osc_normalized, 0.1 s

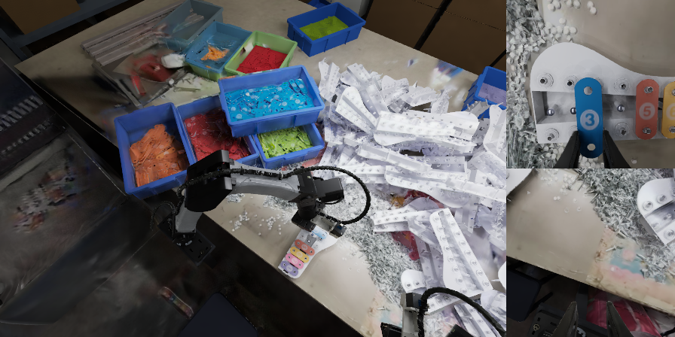R 161 -290 146, 36 16 -92, 40 -91 0, 29. L 286 -9 59, 1 -35 -94, -100 -3 0, 23. Camera -8 -3 823, 39 32 -87, 64 -77 0

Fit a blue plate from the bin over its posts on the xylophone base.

[0.000, 0.000, 0.000, 0.000, 0.000, 0.000, 0.39, 0.001, 0.000, -0.002, 0.007, 0.001, 0.003, 0.60]
